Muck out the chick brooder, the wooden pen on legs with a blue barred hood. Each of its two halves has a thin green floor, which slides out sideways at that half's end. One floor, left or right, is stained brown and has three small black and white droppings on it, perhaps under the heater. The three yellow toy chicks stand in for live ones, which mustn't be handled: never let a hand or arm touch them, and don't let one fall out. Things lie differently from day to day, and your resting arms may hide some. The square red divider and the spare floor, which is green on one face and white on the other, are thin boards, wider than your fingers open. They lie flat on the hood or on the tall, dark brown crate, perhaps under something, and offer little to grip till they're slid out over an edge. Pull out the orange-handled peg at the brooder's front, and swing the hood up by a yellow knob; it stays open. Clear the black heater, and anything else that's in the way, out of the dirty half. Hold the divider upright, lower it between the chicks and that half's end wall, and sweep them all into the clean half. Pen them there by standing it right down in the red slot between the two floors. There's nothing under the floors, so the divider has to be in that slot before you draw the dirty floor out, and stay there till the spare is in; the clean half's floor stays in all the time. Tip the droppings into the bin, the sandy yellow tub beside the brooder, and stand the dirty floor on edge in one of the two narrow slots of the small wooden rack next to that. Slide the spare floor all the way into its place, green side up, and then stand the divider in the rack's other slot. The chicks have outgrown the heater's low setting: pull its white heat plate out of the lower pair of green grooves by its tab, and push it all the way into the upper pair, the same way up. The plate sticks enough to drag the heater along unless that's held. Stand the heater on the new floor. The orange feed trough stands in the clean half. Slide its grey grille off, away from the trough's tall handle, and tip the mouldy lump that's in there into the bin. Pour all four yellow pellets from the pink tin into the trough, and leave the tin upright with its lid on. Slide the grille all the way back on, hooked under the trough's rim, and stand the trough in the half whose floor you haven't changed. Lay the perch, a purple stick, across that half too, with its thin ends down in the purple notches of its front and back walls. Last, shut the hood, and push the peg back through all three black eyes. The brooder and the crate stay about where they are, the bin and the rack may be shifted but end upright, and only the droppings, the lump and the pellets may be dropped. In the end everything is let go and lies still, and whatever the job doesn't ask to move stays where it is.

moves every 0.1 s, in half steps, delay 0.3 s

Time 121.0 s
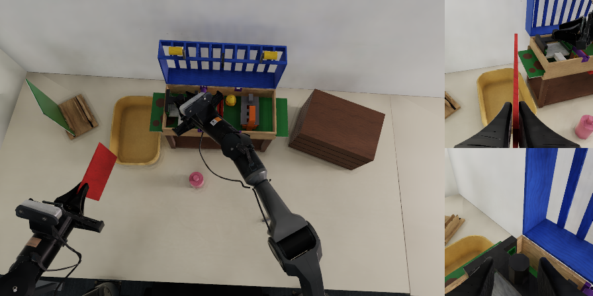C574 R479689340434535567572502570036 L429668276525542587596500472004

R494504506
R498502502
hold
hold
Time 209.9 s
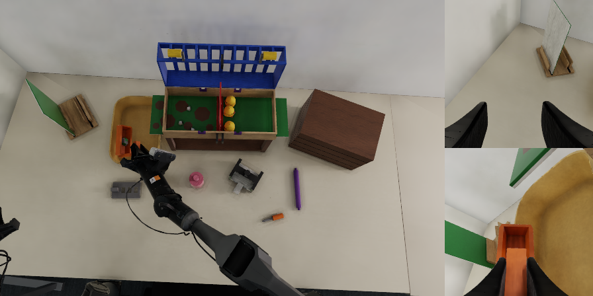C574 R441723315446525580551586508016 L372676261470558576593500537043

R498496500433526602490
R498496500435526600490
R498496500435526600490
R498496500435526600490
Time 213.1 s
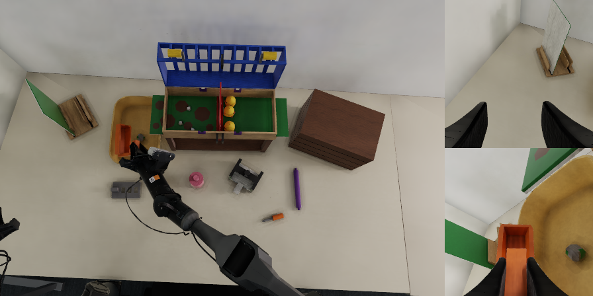C574 R440722315445524580558580515016 L372676261470558576593500537043

R500506498
R500504498
R500504500
hold
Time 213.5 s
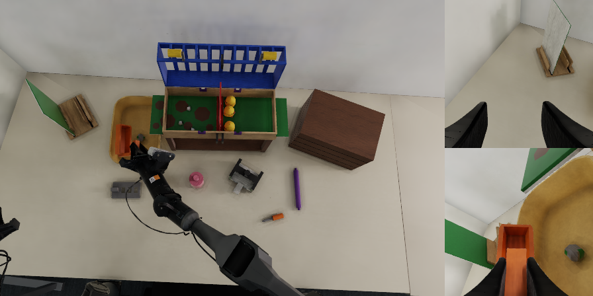C574 R440722315445524580558580515016 L372676261470558576593500537043

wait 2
R504472494502498500490 L521514515502502500500
R507442486504494500490 L544528530504504498500
R511418481506492500490 L558540541506504496500
R507424486506494502490 L542532530506500496500
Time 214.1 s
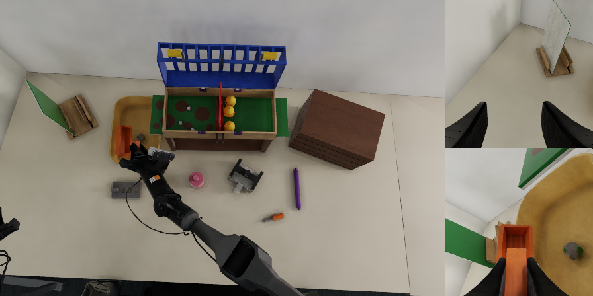C574 R440722315445525580558580515016 L373676262470558576593500536043

R511424485508494502490 L541532524506498498500
R515426481508494500490 L549536521506500498500
R519422475506492498490 L561544525508502498500
R515436483506494500490 L543534518
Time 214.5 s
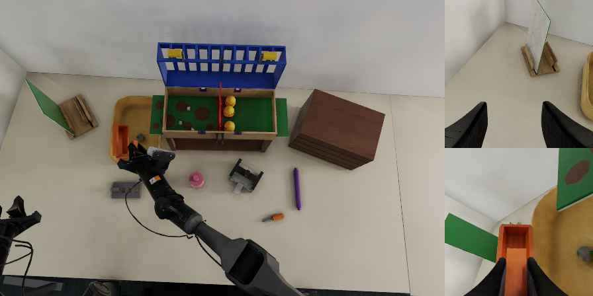C574 R442711312442523578557580518016 L382682268474556579594497533043

R519432481506494498490 L543534512506500498500
R525432477506494498490 L551536509508502498500
R528424470508492498490 L563544509508504500500
R521440479506494500490 L544532506508502500500
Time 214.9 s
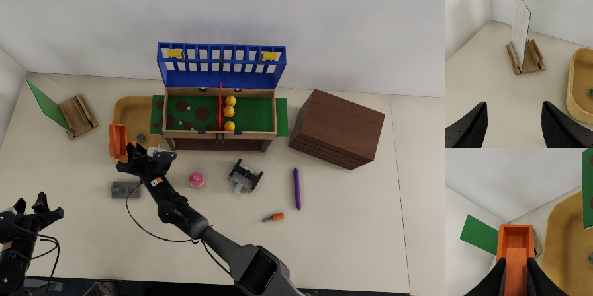C574 R444701308440522577556580522016 L391688271478554581595494530043

R527438479506494500490 L544530506508502498500
R535438476506494498490 L550536505508506500500
R541432472508494496490 L565544509510508497500
R531444480508494496490 L544532506506506500500
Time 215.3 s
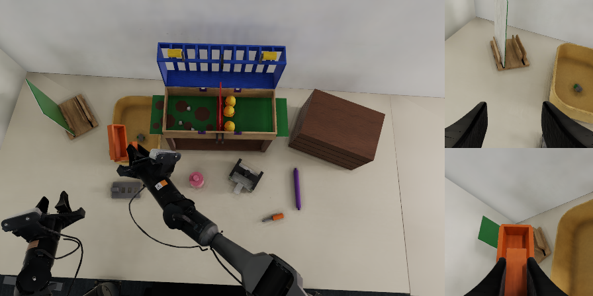C574 R447690304437520575556579526016 L401694272481551584596491527043

R542448490508496494490 L545526514506506498500
R556454495508496492490 L551526521504508498500
R570454498507498490490 L566532526504512500500
R552462499506498494490 L545528520502508500500
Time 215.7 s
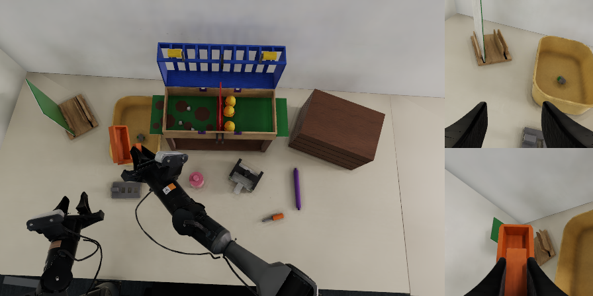C574 R453680300435519573556577531016 L411700273487549586597489520043

R554468507507500490490 L543526526500508502500
R563478515507500488490 L550524533498510502500
R577480522507500484490 L566526540498516506500
R561484519505502490490 L548516531500512506500
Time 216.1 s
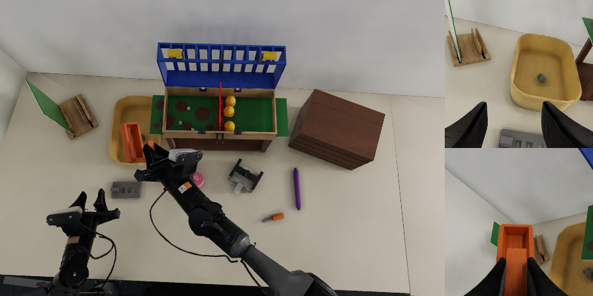C574 R462673300434519573559573534016 L421704277494547588598487513043

R561484519507502488490 L552510533504512506500
R567488518507502486490 L562512535504514506500
R579490524507500482490 L576514538504516508500
R561490519507500486490 L556506529504512506500
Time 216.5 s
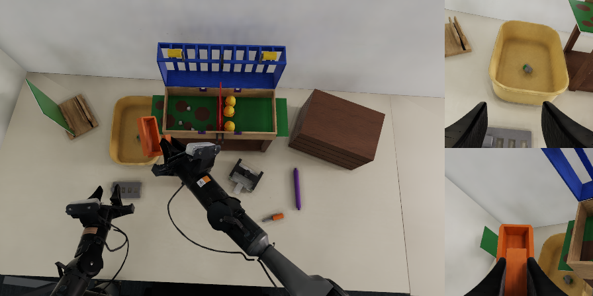C574 R473670303436521574564568535016 L430710281500551586599488507043

R563490515507500486490 L559508523506512506500
R569490510507500484490 L567512520506514506500
R581492512507502482490 L581516522506516506500
R563492511507502486490 L561508519508512506500
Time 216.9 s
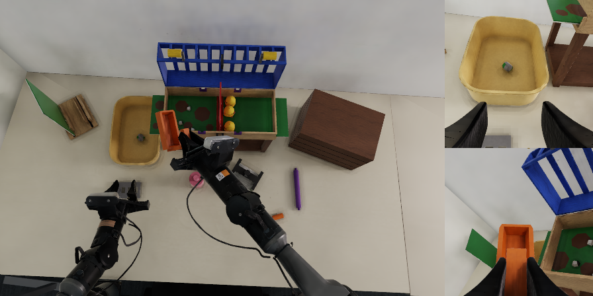C574 R486668307439524575570561537016 L441714285506551586600491498043

R564492507505502486490 L563508513508512506500
R570494502505500486490 L571510508510514505500
R584494501505500484490 L584516505510518505500
R562492503505500488490 L564508505508514502500
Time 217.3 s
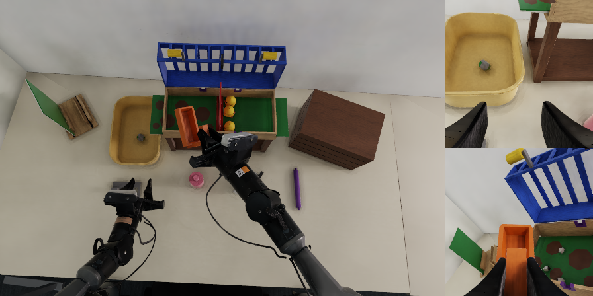C574 R496667308442527577575554538016 L451717287510551586599494492043

R562494497503502488490 L566508500510514501500
R568496492503502486490 L576510494510518501500
R582498490503502482490 L588516491512520503500
R564498493503500484490 L568508494510516501500
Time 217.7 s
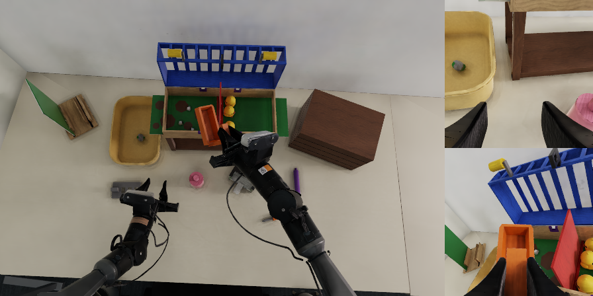C574 R508666309444529578579547540016 L461721286516550585599497484043

R563500487501500484490 L567508488512516501500
R567504482501500482490 L573510482512520499500
R579506478501502478490 L585514475512522499500
R561504485501502482490 L567508482510518499500
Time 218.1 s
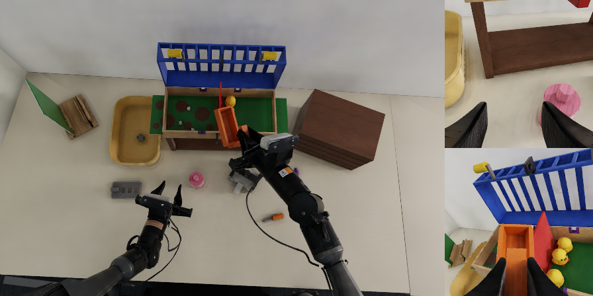C574 R520665308447532579583540539016 L472724284522548585597499476043

R561508481499502484490 L542498492508512500500
R567514474497502482490 L522492501508506500500
R578516468497504478490 L514492503506504498500
R557512477499504484490 L514492503506504498500
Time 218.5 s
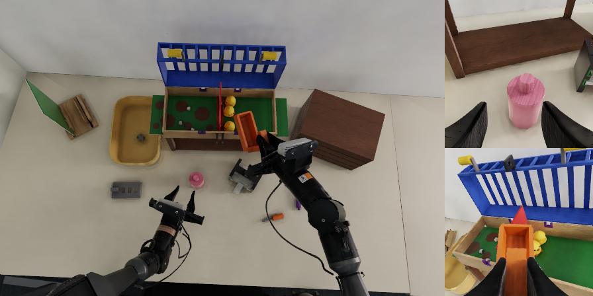C574 R532665304452537579587530539016 L482728281529545584594501467043

R557516475495504484490 L512494501506504500500
R562520471493506482490 L512494501506504500500
R574526464491508478490 L510494501
R555520473493506484490 L506496502
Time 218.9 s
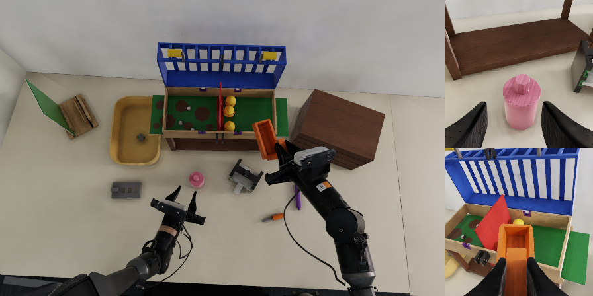C574 R542667300457542580590523537016 L482727281530545584594500467043

R553522471491508486490 L504498500
R558526465487510485490
R566530460487512483490
R554524469489510487490
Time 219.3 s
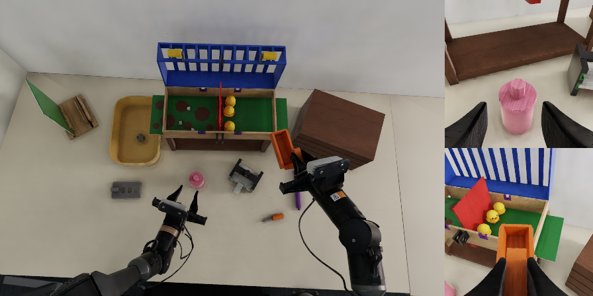C574 R553670295464549579593514533016 L484727281531543585594501465043

R547522473489510491490
R539518476490510493490
R537518478490510493490
R531516480492508494490
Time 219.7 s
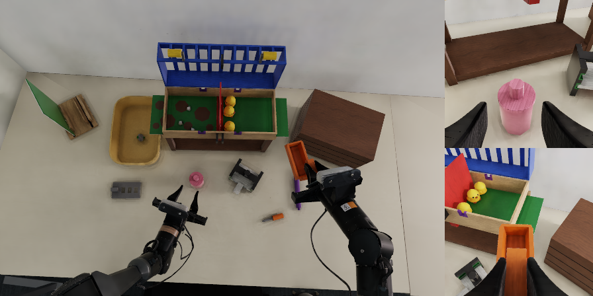C574 R562673289473556578596507528016 L484727281531543585594501465043

R527514484494508496490
R521512487494508496490
R520510491494506498490
R520508491496506498490
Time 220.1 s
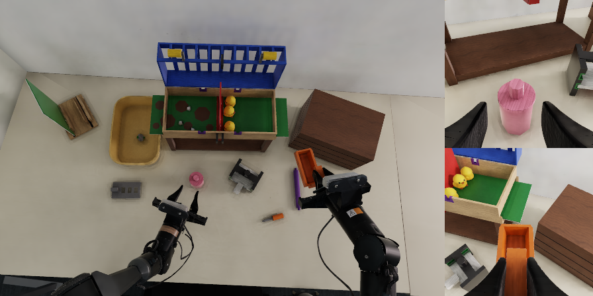C574 R567675285478561576597504524016 L484727281531543585594501465043

R518508491496506498490
R518508491496506498490
R514506493496504498490
R508506498
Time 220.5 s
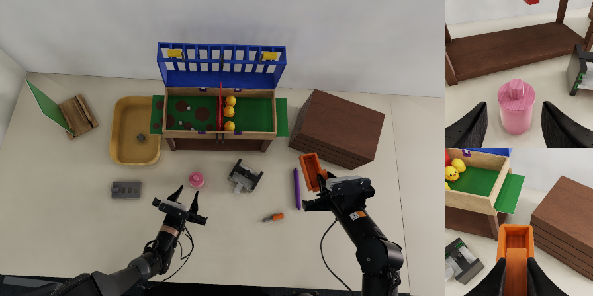C574 R570677283482563575598503522016 L484727281531543585594501465043

R504504500
R504502502
hold
hold
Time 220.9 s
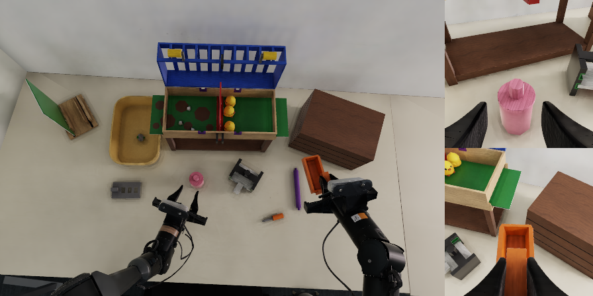C574 R571677282483565574598501521016 L484727281531543585594501465043

hold
L509508520
L516516535
L518518541502500498500
L514514533
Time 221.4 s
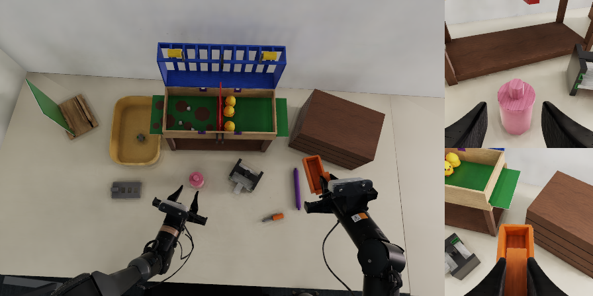C574 R572677282484565574598502520016 L484727281531543585594501465043

L510512528
L507508526
L507506526
L505506522
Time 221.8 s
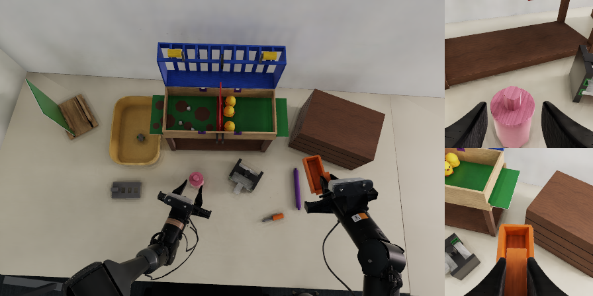C574 R572678282484565574598502520016 L487730287531542585594501465043

L505506520
L505506518
L505506520
L503506516
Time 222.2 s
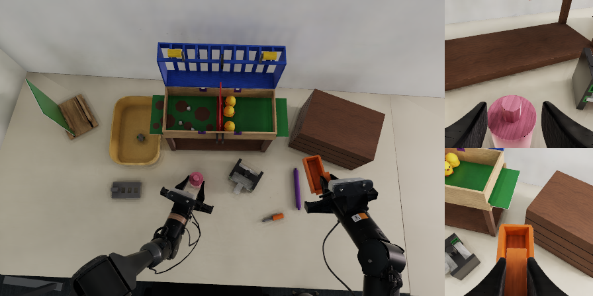C574 R572678282484565574598502520016 L488731290531542585594501465043

L501504510
L498502506
hold
hold
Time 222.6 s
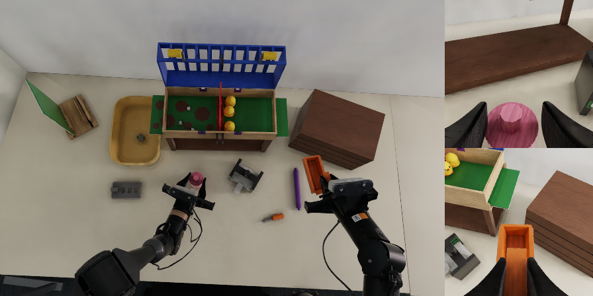C574 R572678282484565574598502520016 L489732292531541585594501465043

hold
hold
hold
hold
